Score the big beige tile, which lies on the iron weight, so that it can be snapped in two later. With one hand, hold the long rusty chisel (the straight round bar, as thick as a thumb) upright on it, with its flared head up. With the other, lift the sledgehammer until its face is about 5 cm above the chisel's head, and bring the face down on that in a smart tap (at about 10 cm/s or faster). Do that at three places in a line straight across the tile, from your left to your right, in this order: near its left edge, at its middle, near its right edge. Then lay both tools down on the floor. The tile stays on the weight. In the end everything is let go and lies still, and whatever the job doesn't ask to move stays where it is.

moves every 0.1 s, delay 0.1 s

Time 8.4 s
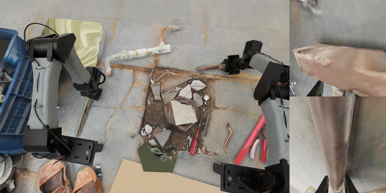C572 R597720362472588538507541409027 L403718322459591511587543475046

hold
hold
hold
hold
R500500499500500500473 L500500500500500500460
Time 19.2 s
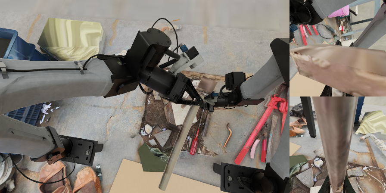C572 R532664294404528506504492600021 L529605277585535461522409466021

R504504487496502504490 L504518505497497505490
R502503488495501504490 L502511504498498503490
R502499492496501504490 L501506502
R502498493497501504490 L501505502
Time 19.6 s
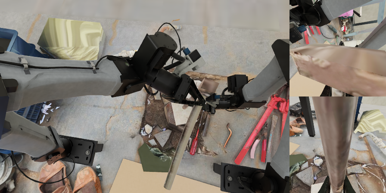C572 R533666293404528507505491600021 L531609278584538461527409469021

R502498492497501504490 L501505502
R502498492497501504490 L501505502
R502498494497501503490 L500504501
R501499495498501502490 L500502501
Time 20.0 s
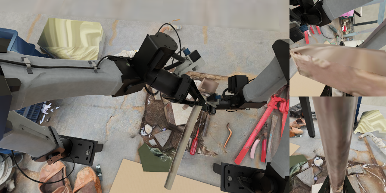C572 R533666293404527508506493600021 L531610278584538461527409470021

R500499497
hold
hold
hold
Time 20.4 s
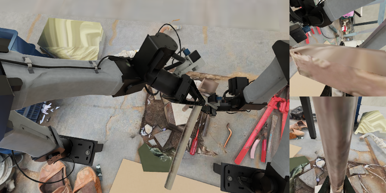C572 R533665291404526508506494600021 L531610278584538461527409470021

hold
hold
hold
hold
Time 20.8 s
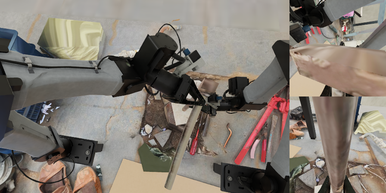C572 R533665292404525508507494600021 L531610278584538461528409470021

R502506494497500500490 L501502499
R503513489494501500490 L501505497500501501490
R502517486493501500490 L501505497
R501518487494500498490 L500503497
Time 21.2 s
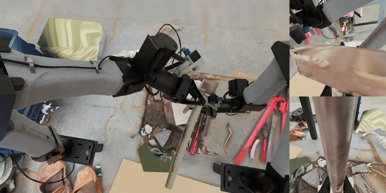C572 R534668289404525508508500600021 L531611278584538461528409470021

R501516490496500497490 L500501497
R501519490495500494490 L500500497
R500519490495499494490 L502515498498501504490
R501519491495499493490 L503531498496501507490
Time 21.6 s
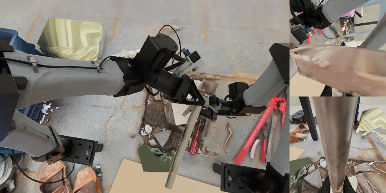C572 R535669288403523509509501600021 L531612278584539461528409470021

R500519492496499492490 L504552499493501511490
R500519491496499492490 L502565499491501514490
R499516493496499493490 L499530497496501507490
R499513494497499493490 L495495496501499501490
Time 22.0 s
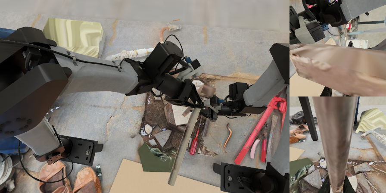C572 R535669288403522509510502599021 L534624279580542457534409475021

R498504501501498494490 L489473494504498497490
R498495507504498496490 L487450493507498492490
R500484517509499495490 L488441492508499489490
R502474526514500495490 L491440490507501487490
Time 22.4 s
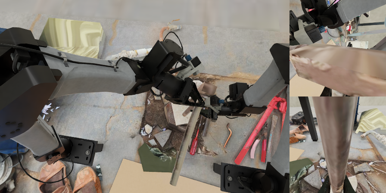C572 R535669288403522509510502600021 L533618280582542461533410472021

R513472527515505495490 L502461489502501492490
R524472523514510497490 L512482488498501497490
R529485510507512499490 L519499488495500502490
R530495501501513499490 L525504493494499502490
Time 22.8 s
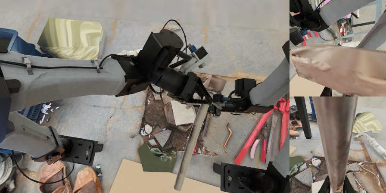C572 R541664293405525519517491598021 L536606277585536461524408469021

R518502496499509500490 L519511499495498503490
R508507492498505500490 L511516503496497505490
R502507493497502501490 L505511503498497504490
R501503495497501501490 L503503502
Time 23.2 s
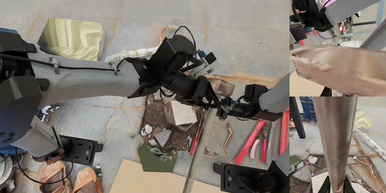C572 R545665291407525526525493597021 L541611276584537459527408473021

R502499500 L503497501
R502497502 L502496500
R502497502 L502496500
R502497502 L501497500
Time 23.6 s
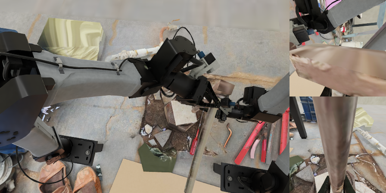C572 R545666290407525526525495597021 L541612277584537460529408474021

R501497502 L501496500
R501497502 L501497500
R500497501 L501497500
R500498501 L500497500
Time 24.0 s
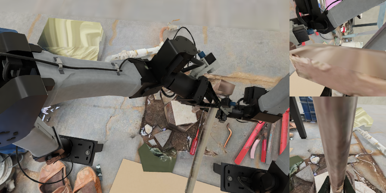C572 R545666290407525526525495597021 L542611276584538461529408474021

R500498501 L500497500
R500498501 L500498500
R500498501 L500498500
R500498502 L500498500
R501498502 L500498500
R500498502 L500498500
R500498502 L500498500
R499504496498500500490 L501499499
R497510490495500501490 L502500498
R497515485493500501490 L502500498
R496520481490500500490
R496523479489500499490
R498524481490500497490
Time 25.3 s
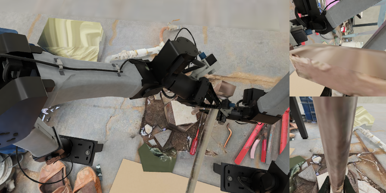C572 R545668288407526525526498597021 L542611276584538460529408474021

R498520484492500497490 L501517502498500503490
R498518486492500497490 L502533502496500507490
R498518486492500497490 L504556503494500511490
R498518486492500497490 L503573502492500515490
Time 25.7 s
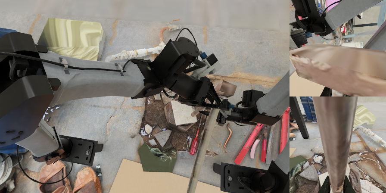C572 R544669287407526525526499597021 L543614276583538460530408474021

R498516488493500498490 L498543500495500509490
R498513490494500499490 L494503498499500502490
R499503498498499499490 L490472497502499497490
R500495506502499499490 L488449496504499492490
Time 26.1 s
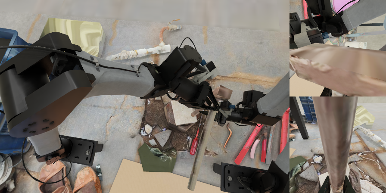C572 R545669287407525526526499596021 L545623277581542459535409477021

R503485516507499498490 L488440495505500489490
R505476525512500496490 L488443494505501489490
R505473527514499496490 L488465493503502493490
R504476522512499497490 L488485493
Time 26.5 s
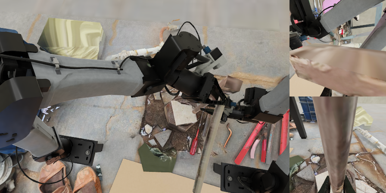C572 R546665291407526527526494596021 L544605277586534463524408471021

R502486513507499499490 L489500495
R500492508505499499490 L490503495
R500494506504499500490 L490501496
R500494506504499500490 L491501496
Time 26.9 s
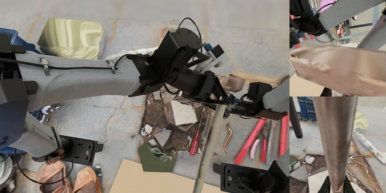C572 R547662294408526528526489596021 L544603277586534462523407471021

R500494506504499500490 L491501496
R499494506504499500490 L491501496
R500494505504499500490 L491501496
R500495505503499500490 L494499498
R499497503 L497498499
R499498501
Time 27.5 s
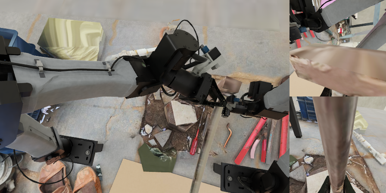C572 R547661295408525529526487596021 L542604276586534461524407471021

hold
hold
hold
hold
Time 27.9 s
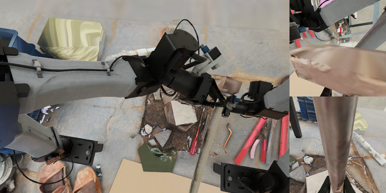C572 R547661295408525529526486596021 L542603275586534461523407471021

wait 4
R500492500 L500494500
R500484500 L500487500
R505474503496503498490 L494476506502498502490
R510470506491506497490 L490465513504496503490
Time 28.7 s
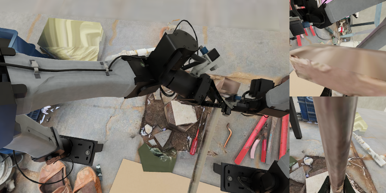C572 R547657296407525528525486596021 L540604274584537460527408472021

R520485510481511495490 L480481525510492507490
R529504514473516492490 L474500541515488509490
R538522520469520489490 L468523550518486512490
R542528524468521487490 L464543551517485517490
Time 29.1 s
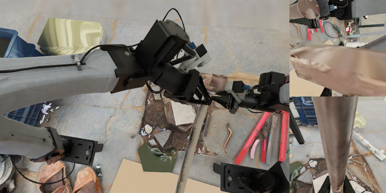C572 R552651299411534531535506594021 L529603281581551470542415470021

R542530525467521487490 L458557545515486521490
R542531524466521488490 L454564540513487523490
R543533522466522488490 L453563539513488524490
R544536520465523487490 L453562539512489524490
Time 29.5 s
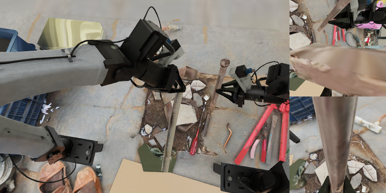C572 R561655306420550532550527583021 L517617291572568486561428467021

R545541516464525487490 L451565539511490526490
R545544512463526487490 L448571537509491529490
R546544510464527486490 L443580534506492533490
R547544510465527485490 L439584530504493535490
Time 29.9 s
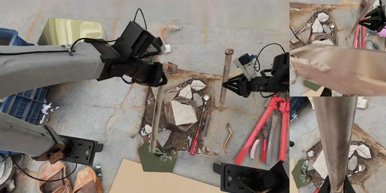C572 R571662313432567529568544559021 L504630303558581502577446466021

R549543510466528484490 L436584528503495536490
R550543509467529483490 L435581527502496536490
R552543507468530481490 L433579527501498537490
R553543505469530480490 L434575528501499538490
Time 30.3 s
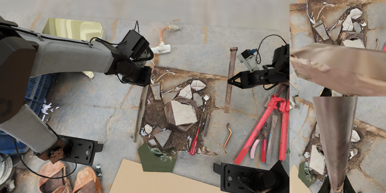C572 R581670318445581520582550527021 L488651311533594506590471468021

R554542503469531478490 L435571531502501538490
R555542501470531477490 L434569530502501539490
R556543500470531476490 L430570527501502540490
R557544499470531475490 L425572521500502541490
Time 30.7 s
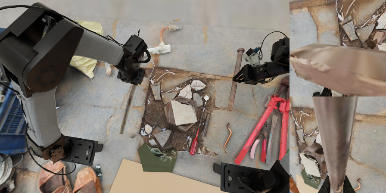C572 R591678322459591509590542491021 L475670321507600506594496467021

R558551498471531474490 L426576515499501540490
R559557497471530472490 L429579509499501538490
R553568494475525474490 L440577501499501532490
R547575489479519476490 L448573495499501527490
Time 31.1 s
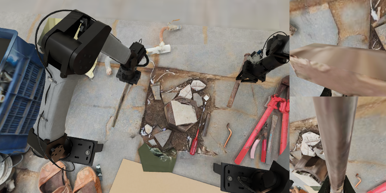C572 R602693328473596493587521455021 L463694330482598506592518466021

R538571484484512480490 L456563491499501523490
R531563480488507483490 L460555489499501520490
R528548481490504485490 L460544487499500520490
R528538484492502485490 L459537485499499519490
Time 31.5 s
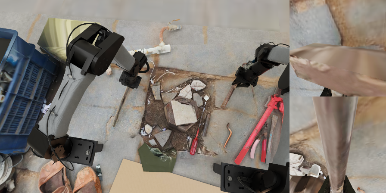C572 R604710327476596487583514446021 L462708331480598506591521465021

R529529487493501485490 L459531484499499520490
R528524486493500486490 L458528483498499520490
R527520483492500486490 L458524482498499520490
R526517481492500486490 L457519481498499519490
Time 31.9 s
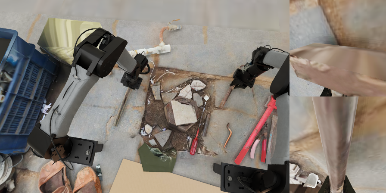C572 R605716329477597488583513445021 L463714333480598507591521465021

R526515480492500486490 L457517480498499519490
R526514480492500486490 L456517479498499520490
R526514480492500486490 L456517479498499520490
R526514480492500486490 L456517479498499520490
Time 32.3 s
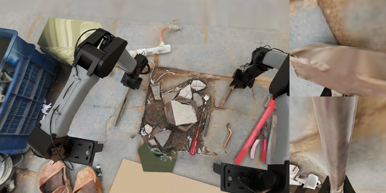C572 R605716328477597488583513445021 L463714333480598507591521465021

R524513481492500487490 L459515482499499518490
R522510484493500488490 L465510486500499516490
R519505490495499489490 L474503493501500513490
R515500496497499491490 L479502496502500510490
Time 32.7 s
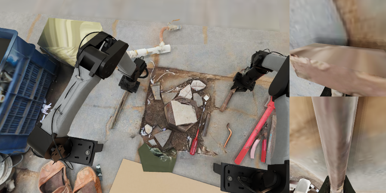C572 R608720324481597484582507444021 L457718329472596505589528464021

R512500497497499493490 L483501497501500508490
R510500497498498494490 L488500497501499506490
R508500498499498495490 L492500498501499504490
R505501497499498497490 L496499499
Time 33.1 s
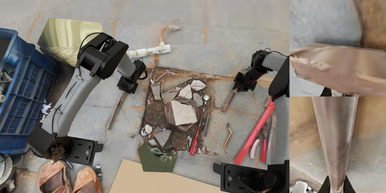C572 R609720324485597483582503443021 L453718328466594506587534465021

R504501496498498497490
R504501496499498497490 L502498501
R503501498 L503498502
R500500498 L503498502
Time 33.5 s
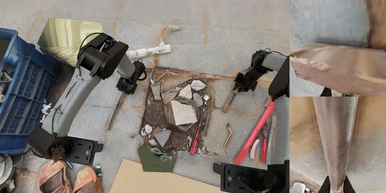C572 R610720324487597482583501444021 L452719328464593505587536465020

R500499498 L503498502
R500500498 L503498502
R500500498 L503498502
R500500498 L503498502
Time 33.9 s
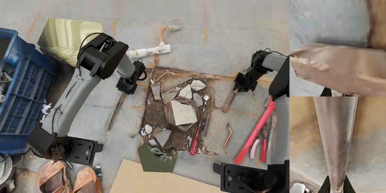C572 R610720324487598482583501444021 L452719328464593505587536465020

L502499502
L502499502
L502499502
L502499502
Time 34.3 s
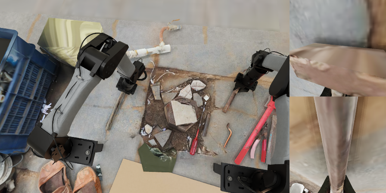C572 R611720324488598482583500445021 L452719328464593505587536465020

R500500500500500501530 L502499502500501500526
R500500500500500501530 L502499502500501500526
R499500501500501501522 L503499502500501499520
R496500502501503503500 L506501502500500497500
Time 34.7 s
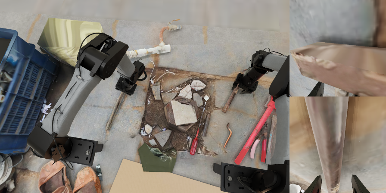C572 R612720323490598481585498447049 L450718328461592506585539465045

R495500503501503503500 L507502500499500496500
R495500503501503503500 L506502500499500496500
R497495506502503502520 L506498501499500496521
R498492508502503502520 L506493503500500497521
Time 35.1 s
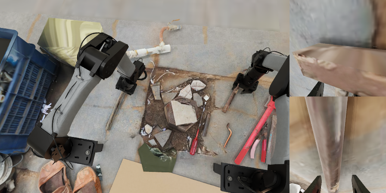C572 R612719323490598480585498447055 L451718328462592506586538465050

R499478507502502501509 L505478504502500497510
R501464509503502500500 L504466503503500497500
R500447506503501500500 L501454498503500497500
R499439505503501500500 L498450491502500497500
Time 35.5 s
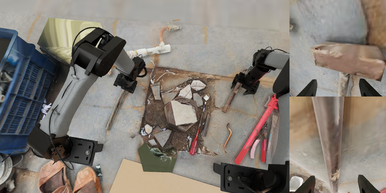C572 R611711322489597479584498446069 L453707331465593510587536467065

R497441500 L494454485
R496449496 L494458484500501498500
R495464494 L495470485
R495474495500501501500 L494480485
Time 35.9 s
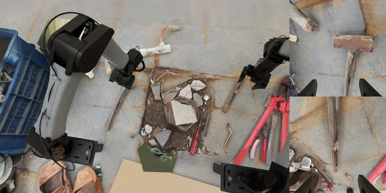C572 R611693322490598481584499446069 L452690329468594514588535468065

R496486496 L495493487
R497493497 L495501487497500501500
R497496498 L495504488497500501500
R497496498 L495505488497500501500
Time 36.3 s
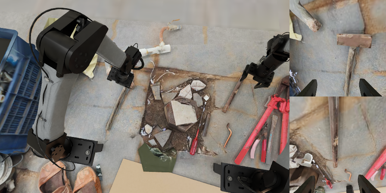C572 R611691322490598482584499446069 L452687329468594515588535468065

R497496498 L496504489497500501500
R497496498 L496504490497500501500
R498497500 L497503492
R499497501 L498503494
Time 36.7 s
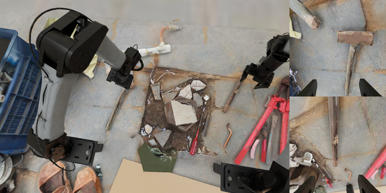C572 R611690321489598481584499446069 L451687327467594513588535468065

R499498501 L499502496
L500502498
L500502499
hold
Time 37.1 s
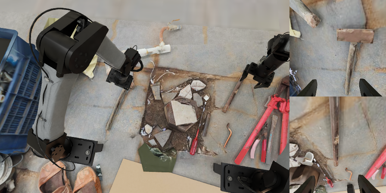C572 R610690322489598482584499445069 L451688327468594512588535468065

hold
hold
hold
hold
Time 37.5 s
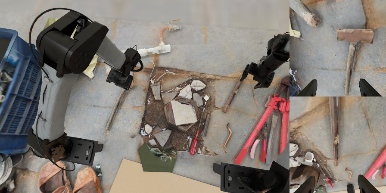C572 R610690322489598482584499445069 L451688327468594512588535468065

hold
hold
hold
hold
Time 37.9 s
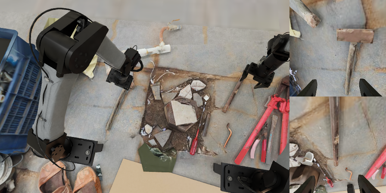C572 R610690322489598482584499445069 L451688327468594512588535468065

hold
hold
hold
hold
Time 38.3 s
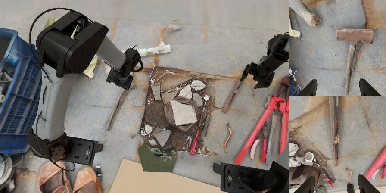C572 R610690322489598482584499445069 L451688327468594512588535468065

done
